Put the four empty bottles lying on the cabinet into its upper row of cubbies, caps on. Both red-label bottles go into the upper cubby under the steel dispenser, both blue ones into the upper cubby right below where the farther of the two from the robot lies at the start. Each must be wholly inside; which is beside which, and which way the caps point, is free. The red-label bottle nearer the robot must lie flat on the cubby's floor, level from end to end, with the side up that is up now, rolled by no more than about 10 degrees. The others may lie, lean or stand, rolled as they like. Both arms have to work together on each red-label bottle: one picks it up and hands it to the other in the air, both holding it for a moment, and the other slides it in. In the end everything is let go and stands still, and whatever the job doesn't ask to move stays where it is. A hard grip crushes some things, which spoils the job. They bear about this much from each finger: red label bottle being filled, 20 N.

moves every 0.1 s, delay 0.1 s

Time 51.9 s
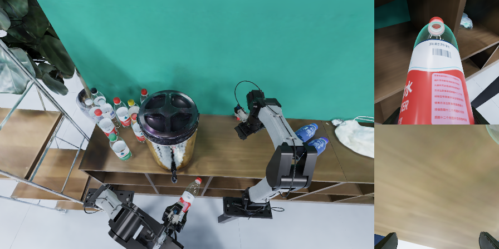C557 R576683360513598513585482550082 L496743284549544575585497447061

R519499531503473497500 L486530534505489500500
R518500531503473497500 L488529533505489499500
R518501531503473497500 L487528533505489500500
R517501531503473497500 L485528533505489500500
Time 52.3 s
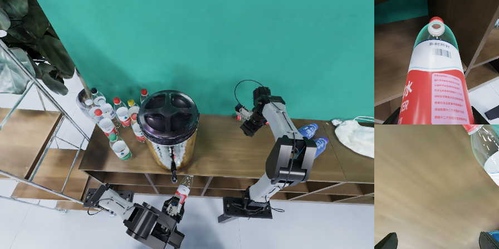C557 R582684366514597517572478566082 L493752292540544581590498456061

R516502531503473497500 L483527533505489500500
R516502531504473498500 L482527533505489500500
R516502530504473498500 L481527533506489501500
R516503530504473498500 L480527533506490501500
